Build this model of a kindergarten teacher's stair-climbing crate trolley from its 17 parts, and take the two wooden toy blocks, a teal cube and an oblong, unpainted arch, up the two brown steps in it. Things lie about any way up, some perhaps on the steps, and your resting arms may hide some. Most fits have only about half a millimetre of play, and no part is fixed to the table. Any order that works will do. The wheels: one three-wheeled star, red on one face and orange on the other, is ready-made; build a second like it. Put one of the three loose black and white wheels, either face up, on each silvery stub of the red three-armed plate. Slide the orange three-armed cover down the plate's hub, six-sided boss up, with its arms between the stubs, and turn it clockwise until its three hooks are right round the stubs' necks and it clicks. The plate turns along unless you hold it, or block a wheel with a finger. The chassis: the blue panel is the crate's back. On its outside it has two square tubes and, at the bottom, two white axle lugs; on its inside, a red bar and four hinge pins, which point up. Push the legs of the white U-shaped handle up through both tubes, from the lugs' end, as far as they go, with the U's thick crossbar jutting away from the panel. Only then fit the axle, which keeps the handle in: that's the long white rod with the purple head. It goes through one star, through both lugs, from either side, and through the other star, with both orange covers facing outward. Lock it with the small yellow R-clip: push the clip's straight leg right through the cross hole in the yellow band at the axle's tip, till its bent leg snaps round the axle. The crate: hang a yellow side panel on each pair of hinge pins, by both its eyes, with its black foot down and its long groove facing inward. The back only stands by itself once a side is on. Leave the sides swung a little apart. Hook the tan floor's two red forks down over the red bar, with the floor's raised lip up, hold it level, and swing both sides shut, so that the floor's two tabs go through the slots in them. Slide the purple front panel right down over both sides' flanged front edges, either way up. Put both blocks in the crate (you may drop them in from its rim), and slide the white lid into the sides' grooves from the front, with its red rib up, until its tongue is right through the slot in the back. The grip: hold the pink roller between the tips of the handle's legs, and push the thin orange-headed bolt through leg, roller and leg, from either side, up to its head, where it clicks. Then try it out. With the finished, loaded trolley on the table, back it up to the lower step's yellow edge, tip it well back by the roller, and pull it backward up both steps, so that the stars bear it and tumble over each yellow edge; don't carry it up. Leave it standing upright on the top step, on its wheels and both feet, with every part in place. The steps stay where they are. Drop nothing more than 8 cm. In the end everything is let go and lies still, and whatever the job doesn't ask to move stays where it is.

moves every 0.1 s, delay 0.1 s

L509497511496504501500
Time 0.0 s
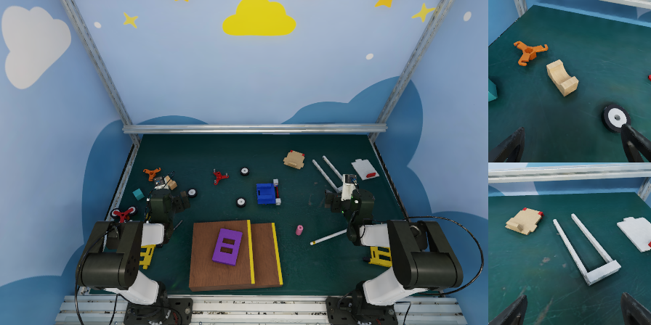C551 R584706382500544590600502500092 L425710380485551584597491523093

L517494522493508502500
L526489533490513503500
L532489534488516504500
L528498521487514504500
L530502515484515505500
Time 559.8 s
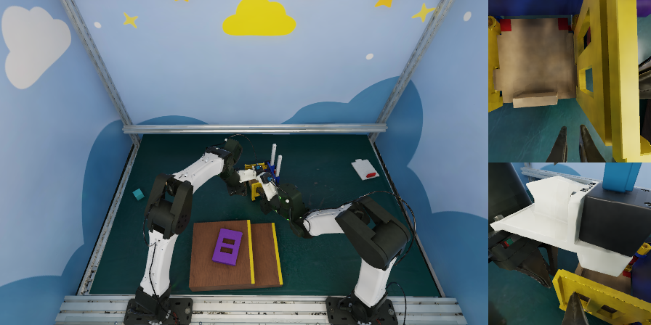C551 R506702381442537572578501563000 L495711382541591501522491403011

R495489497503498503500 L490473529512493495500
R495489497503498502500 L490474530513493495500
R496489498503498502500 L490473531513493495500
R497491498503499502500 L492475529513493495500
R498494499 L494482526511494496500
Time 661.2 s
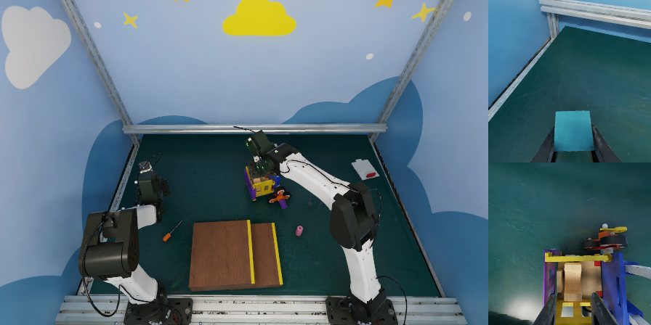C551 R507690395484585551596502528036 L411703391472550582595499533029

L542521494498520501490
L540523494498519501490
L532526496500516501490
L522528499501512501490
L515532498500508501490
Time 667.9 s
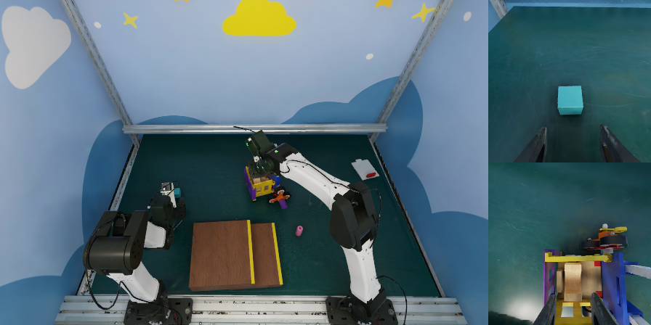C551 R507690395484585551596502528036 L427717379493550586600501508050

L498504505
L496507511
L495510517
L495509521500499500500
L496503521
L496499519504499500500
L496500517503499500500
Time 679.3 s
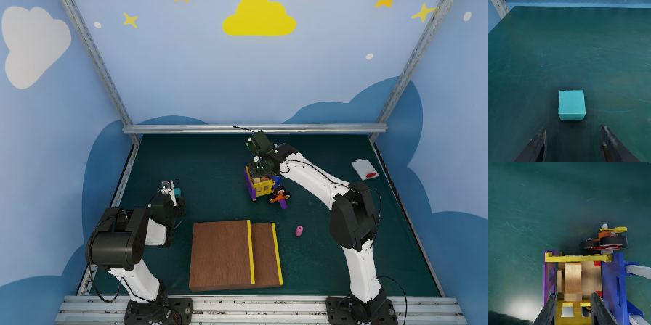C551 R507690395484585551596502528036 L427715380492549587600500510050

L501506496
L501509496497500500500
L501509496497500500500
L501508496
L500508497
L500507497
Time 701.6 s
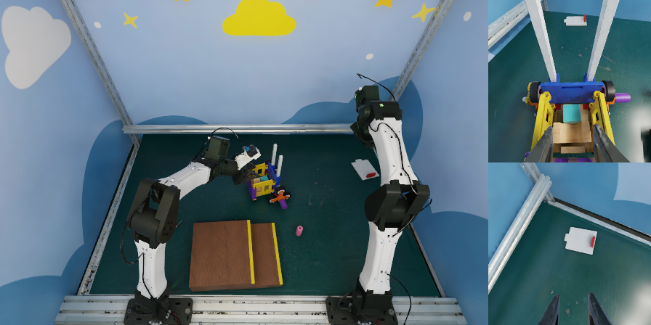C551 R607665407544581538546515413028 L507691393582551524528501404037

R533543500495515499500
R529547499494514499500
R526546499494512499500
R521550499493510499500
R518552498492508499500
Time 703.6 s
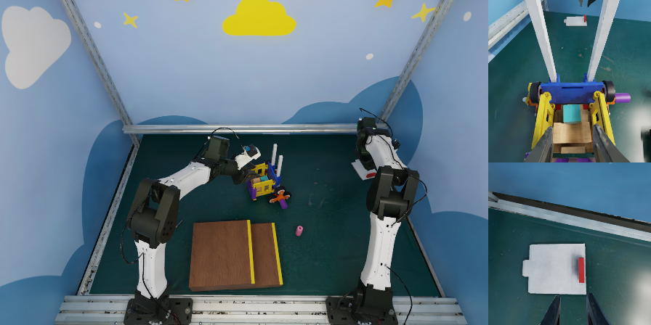C551 R626708412549585518526506404027 L507691393582551524528501404037

R504517490494500500500
R503513490494500500500
R503511490495500500500
R503512490494500500500
R503512490495500500500
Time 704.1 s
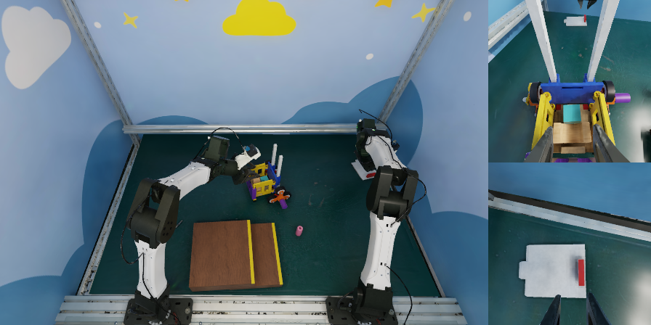C551 R626709412549586517526505403027 L507691393582551524528501404037

R503509492496500500500
R501506494497500500500
R500501498
hold
hold
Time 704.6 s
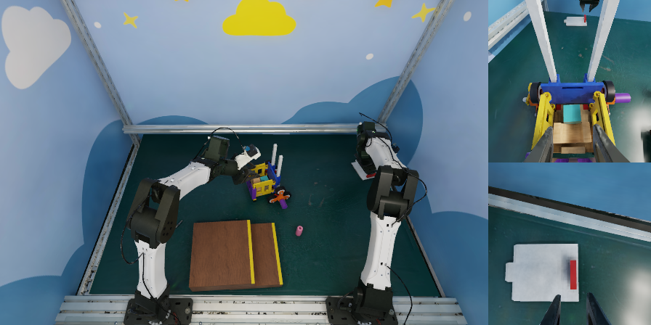C551 R627712410548586514526501403027 L507691393582551524528501404037

R503506500
R506512501
R508517502
R510518503
R509515504
R507510506
R506507507
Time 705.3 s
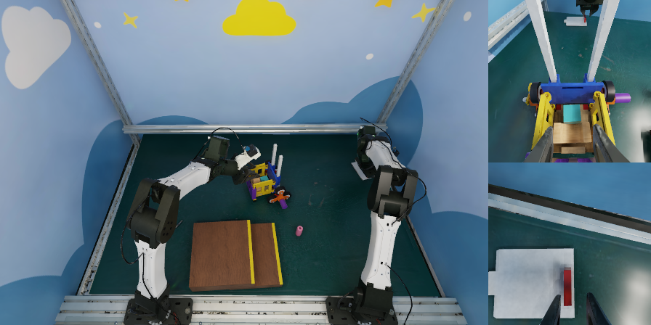C551 R630718409548587512526499403027 L507691393582551524528501404037

R505507507
R506508506
R506508505
R505507505
R503505504
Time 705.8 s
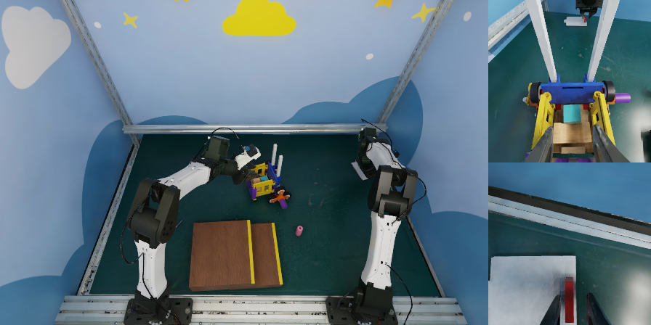C551 R632721410549587512526499403027 L507691393582551524528501404037

R501503504
R501502504
R501501503
R500502503
R500502502
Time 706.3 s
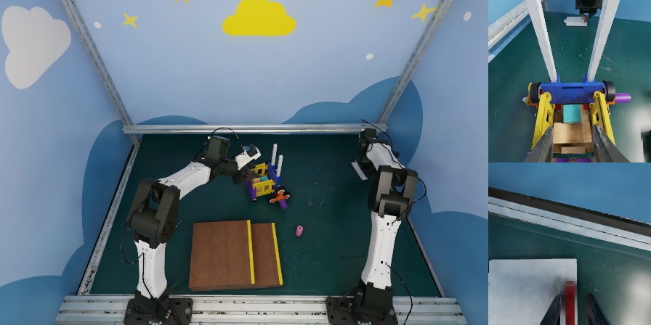C551 R632722410549586513526500403027 L507691393582551524528501404037

R500500502
hold
hold
R499500501500500500484
R499500501499500500484
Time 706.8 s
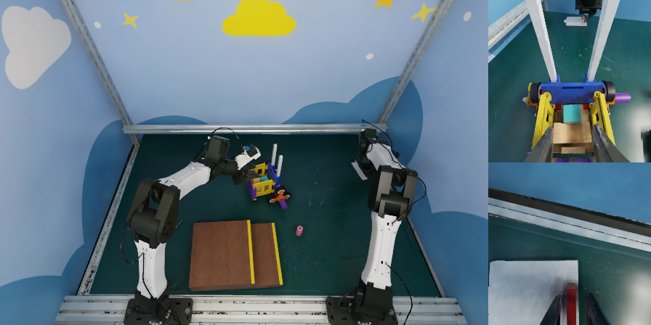C551 R632722411549586514526501403020 L507691393582551524528501404037

R499500501499500500491
hold
R499496501
R499496501
R499497500500500500488
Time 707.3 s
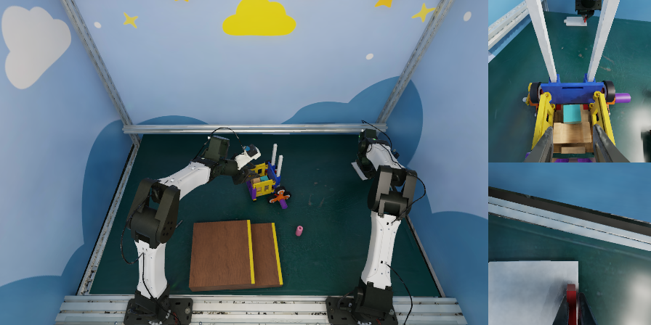C551 R632723411549586513526500403011 L507691393582551524528501404037

R499498499501500500488
R499492499501500500493
R500486499501500500493
R500479499501500500493
R500472499
R500473501
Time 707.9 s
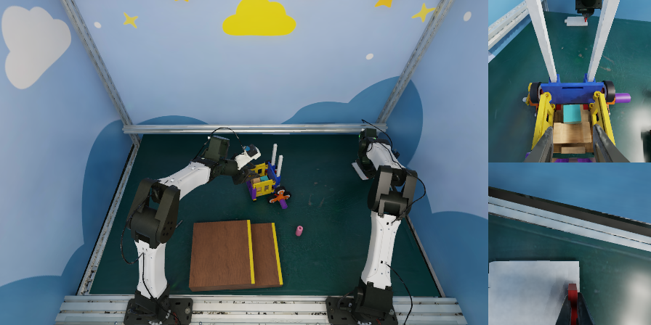C551 R632721410549587512526499403008 L507691393582551524528501404037

R500477501
R500483500
R500484501
R500483502503500499492
R500483502503500499492
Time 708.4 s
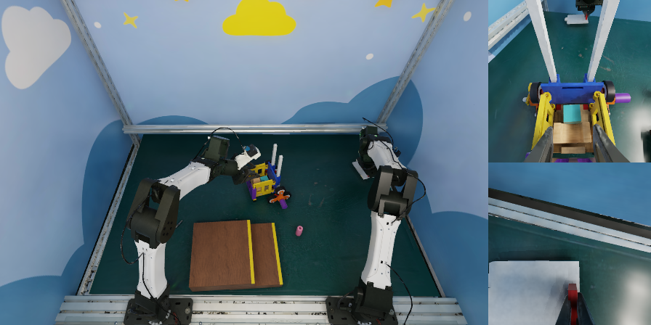C551 R632719410548587511526497403008 L507691393582551524528501404037

R500483503504500499492
R501483504504500499492
R501485504504500499492
R501490503
R500497502
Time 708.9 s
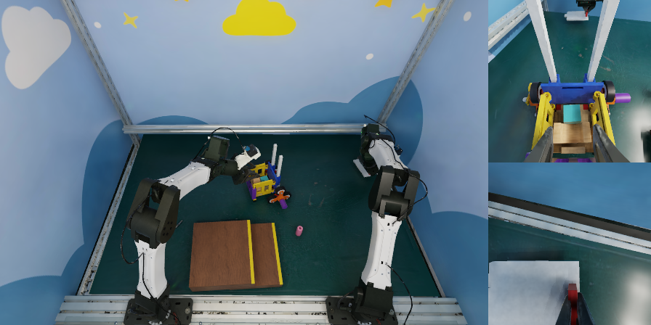C551 R632715410549586513526500403008 L507691393582551524528501404037

R500502501
R500503501
R500503501
R500503501
R500503501
R500503500
R500503500
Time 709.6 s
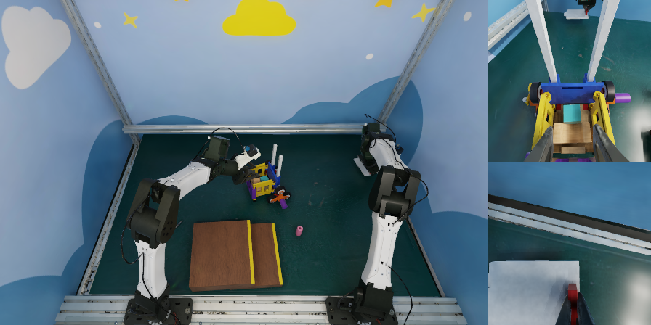C551 R632714410549586514526501403008 L507691393582551524528501404037

R500503499
R500503498
R500503498
R497491500 L494497500
R495480503500499500492 L488495501500499500500
R491466504501497500492 L481492504500497500500
R488458504501495500492 L474490507500496500500
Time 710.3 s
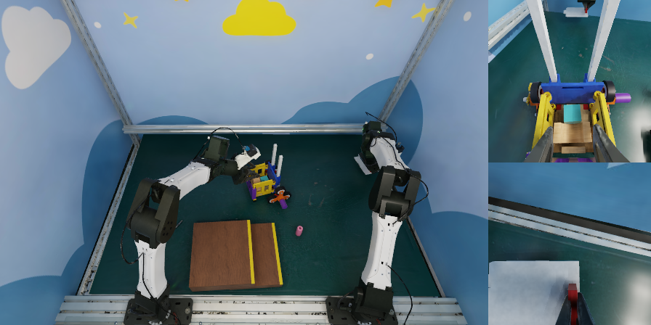C551 R633710412549585516526503403008 L506691394582551525529501404037

R485464501499494500492 L475489506500496500500
R479460500500492500492 L474487507500496500500
R475457500501490501492 L475485508500495500500
R473452500502488501492 L472482511501494500500
R480459501502491501492 L478483508501496500500
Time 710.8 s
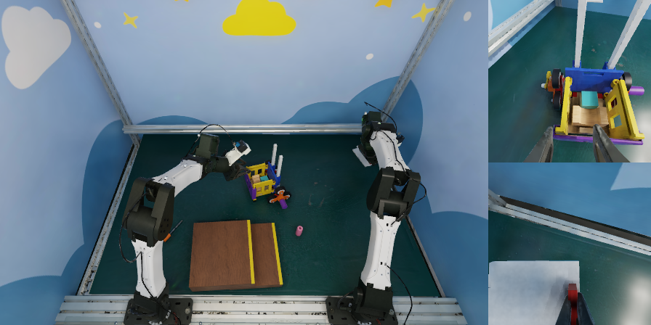C551 R626698414548585521534504406008 L496691400580552531537500407037

R478460501502490500492 L479484508501496500500
R475462499502489500492 L480486508501496500500
R469460498501487501492 L477487510500494500500
R475466499502489501492 L481490506500495500500
R473464499503488501492 L488492502
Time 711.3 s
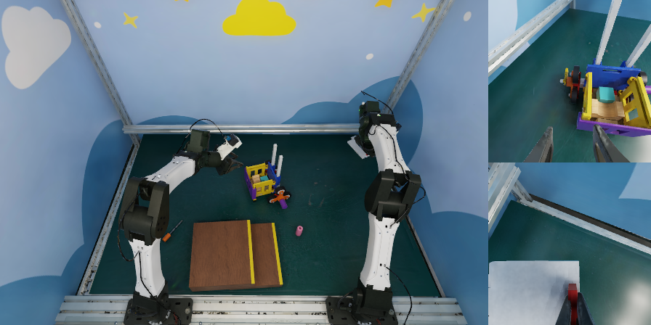C551 R618685415546584529545507411008 L489688405578551537543501410037

R471465497502487501492 L494494498
R466463496502485500492 L496494497
R472470498501488501492 L497494497
R470469497502486501492 L497494497
R469468496502485501492 L497494497
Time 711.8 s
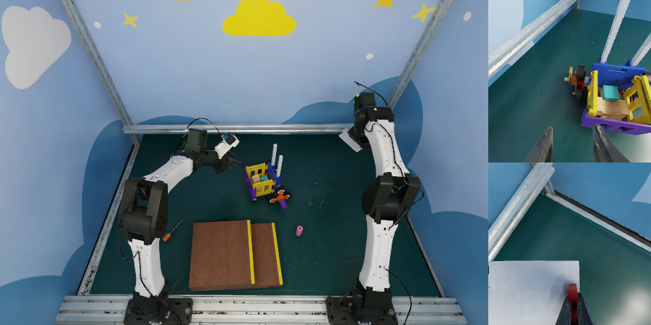C551 R608675416541583538557509418008 L488688405577551538543501410037

R463468494501483500492 L497493498
R456468493501481500492 L497493498
R453467493501479500492 L498494499
R457469492501480501492 L498497500
R458470491502479501492
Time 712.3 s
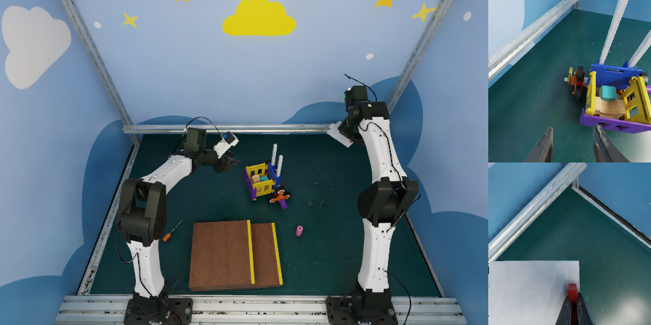C551 R593666414533583546573509432008 L487685405577551538544501410037

R457472489501479500492 L500503500
R460475489501480500492 L500502500
R457480489500479500492 L500502500
R456482489499478500492 L500502500
R461483490500480500492 L500502500
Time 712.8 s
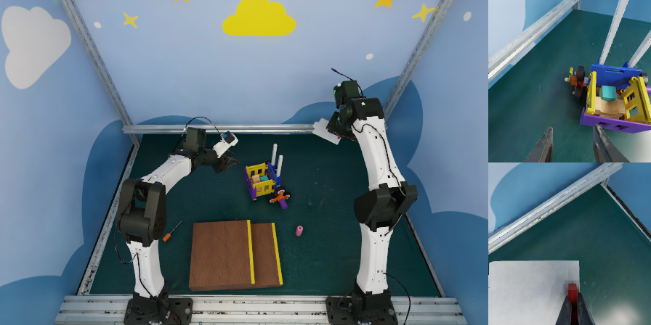C551 R578659412522582552587508451008 L487685405577551538544501410037

R459481488500479500492 L501502500
R457482486500478500492 L501502500
R463483487501480500492 L500502500
R460484485501479500492 L500502500
R458485484501478500492 L500502500
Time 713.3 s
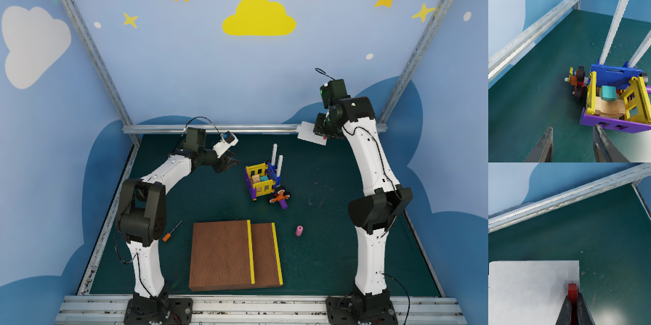C551 R564655408510583556596507473008 L487685405577551538544501410037

R463489486500480500492 L500502500
R460494485498479500492 L501502500
R459496483498478500492 L500502500
R465495485499480500492 L500502500
R461494483500479500492
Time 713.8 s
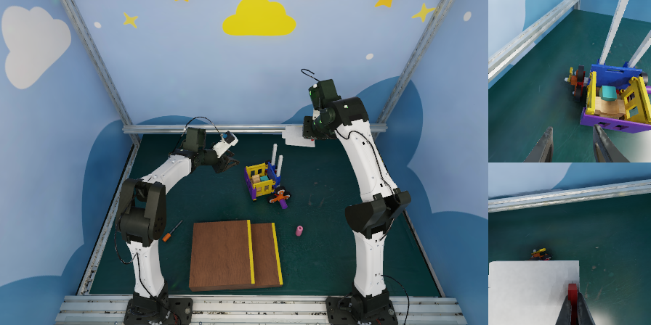C551 R551653404499583556600505494008 L487685405577551538544501410037

R460493480500477500492 L500502500
R465493483500480501492
R462494481500479501492 L500502500
R461495479500478500492
R466495481500480500492
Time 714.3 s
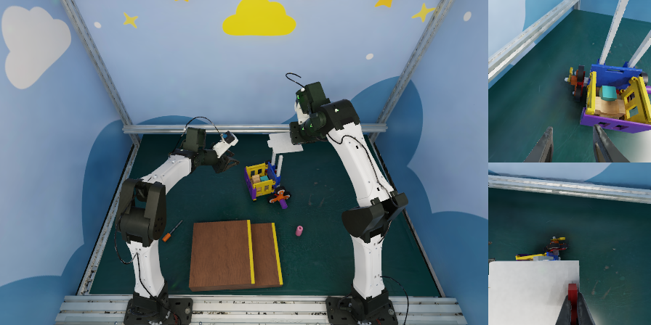C551 R537652397487584553598503519008 L487685405577551538544501410037

R463496478500478500492
R462497475499477500492
R468497478499480501492
R465497475499479501492
R464498473500477501492
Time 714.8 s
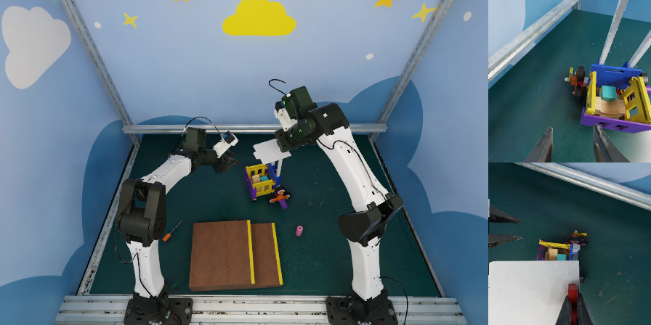C551 R525651391477584549592501540008 L487685405577551538544501410038

R469498475500480501492
R465499473500478501492
R462497474501477502492
R467499478501480502492
R465502475501479502492
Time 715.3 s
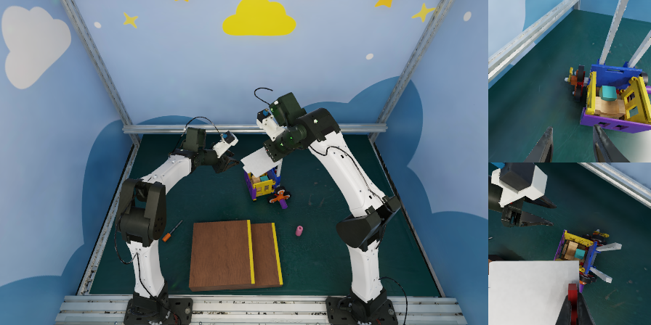C551 R513653381468586540578500563008 L487686405577551538544501410038

R464503473501478503492
R468500477502480504492
R465501475502478504492
R464503474502477504492
R467503476502480504492
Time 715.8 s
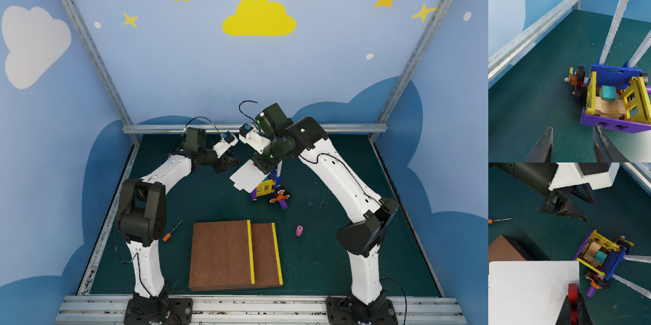C551 R504656373462586533564499577008 L487686405577551538544501410038

R467508473501479504492
R467511472501479504492
R469511473501479505492
R469515472501479505492
R471519472501480505492
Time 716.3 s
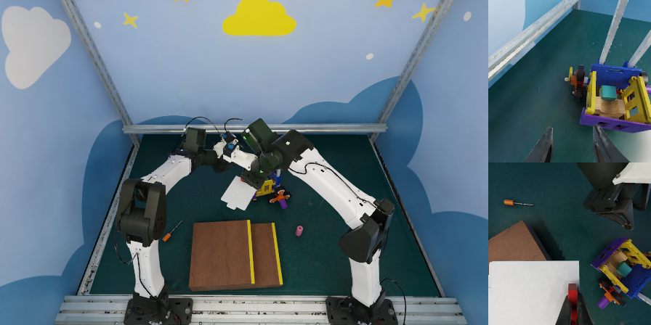C551 R493665362457588521542499591008 L487686405577551538544501410038

R472522471501480505492
R474524472501481505492
R475525473501482506492
R478526474500483506492
R481514482501487507492
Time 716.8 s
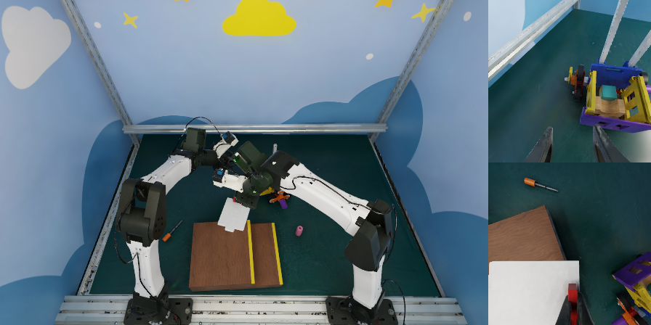C551 R488678352456589512526499597008 L487686405577551538544501410038

R482515483500488507492
R484519482500488507492
R486528477499487506492
R487520480499489505492
R487518485500491506492
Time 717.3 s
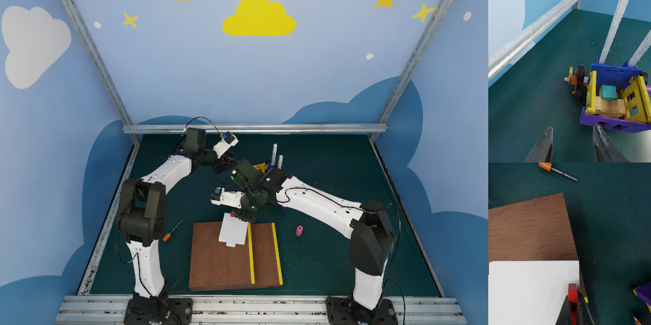C551 R486692345456589506513500599008 L487686405577551538544501410038

R487515490500493507492
R490520490499494506492
R490518490499495505492
R489512491499495505492
R489509493499495505492
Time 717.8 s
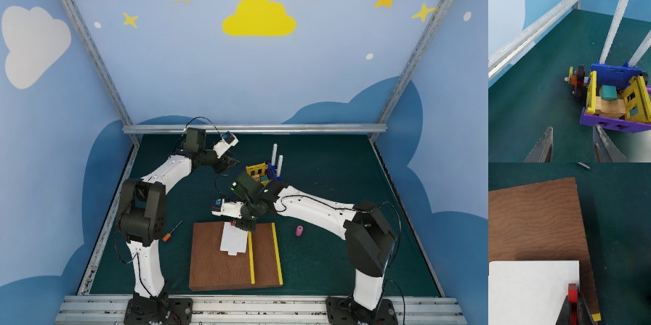C551 R486699344454589506510499599008 L487686405577551538544501410038

R490509494498496505492
R492511493498496504492
R493512493497496503492
R493512493497496503492
R492510493497496503492
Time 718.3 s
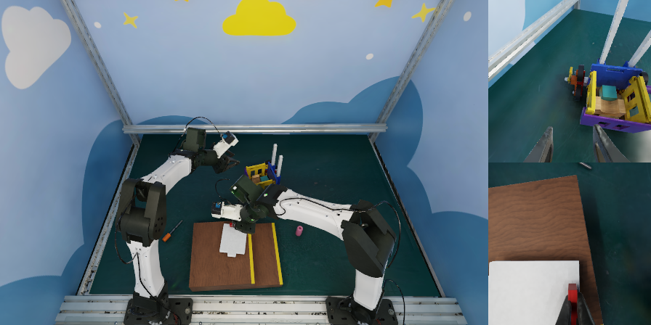C551 R485701344452587507509497600008 L487686405577551538544501410038

R493512492496497502492
R494513492496497502492
R494513492496497502492
R495512491496497501492
R494510492496497501492
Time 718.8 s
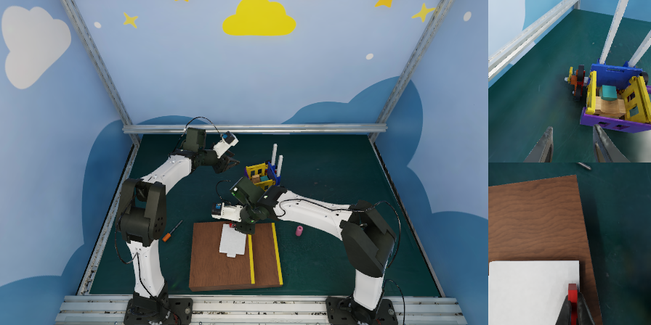C551 R485703344451587508509497599008 L487686405577551538544501410038

R494509492496497501492
R494509492495497501492
R494509492495497501492
R495509492496497501492
R497507494497498501492
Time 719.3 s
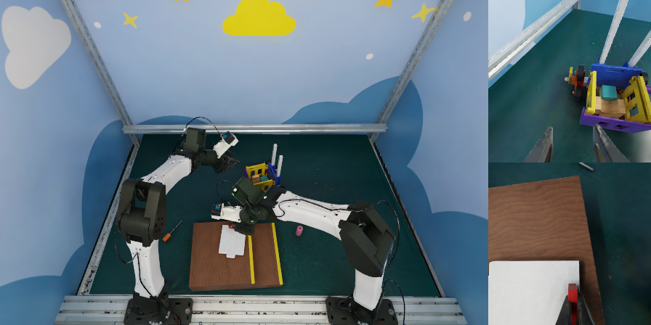C551 R484704343451587505508499600008 L487686405577551538544501410038

R498503496
R500502499
hold
hold
hold
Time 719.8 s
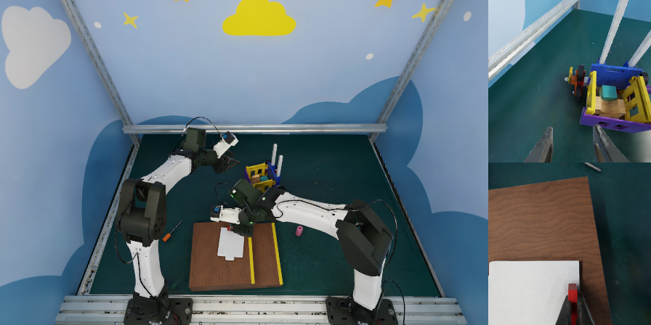C551 R483705342449586503507500600008 L487686405577551538544501410038

hold
hold
R501501500500500499514
R501500500500500499508
R501500500500500499506
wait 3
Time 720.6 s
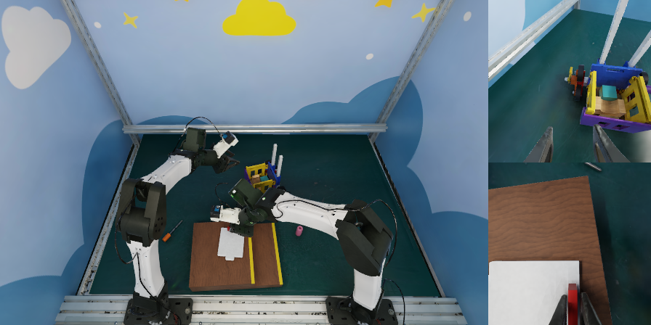C551 R483705342449586503507501600016 L487686405577551538544501410038

hold
R502497501
R504493502500501500500
R506489502
R507485502
R509478501
R512472501
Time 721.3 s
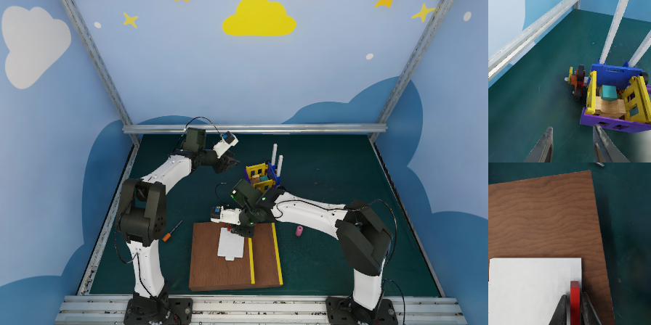C551 R484705341451587502506501600016 L487686405577551538544501410038

R510473502
R505474503502501504500
R501478503502500504500
R500480503502500504500
R500481504502500504500
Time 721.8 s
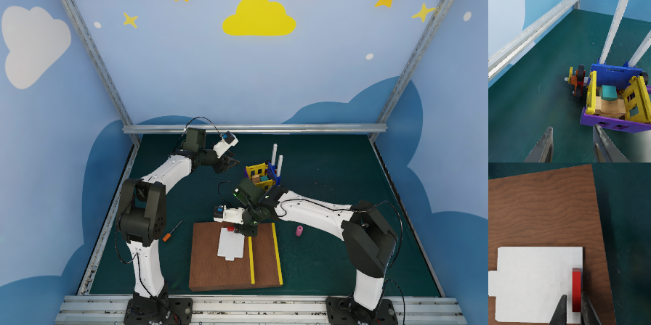C551 R487703340452588501506502600016 L487686405577551538544501410038

R500480504502501504500
R499482504502501504500
R498486503502500503500
R499494502
R500500500
